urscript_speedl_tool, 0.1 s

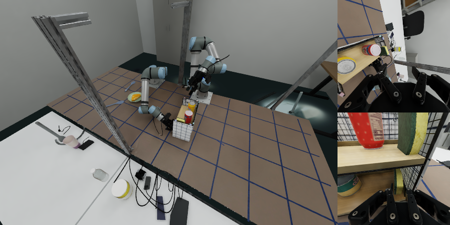R 75 899 595, 75 47 -46, -52 0 -86, 31. L 154 523 680, -52 57 -63, -41 -82 -41, 80. Camera 955, 0 74 67, 100 -1 0

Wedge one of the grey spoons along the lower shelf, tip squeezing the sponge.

speedl(in_tool([0.000, -0.001, -0.041, 0.00, 0.00, 0.00]), a=5) # right
rq_move(165) # right
speedl(in_tool([0.000, 0.000, 0.000, 0.00, 0.00, 0.00]), a=5) # left
rq_move(24) # left
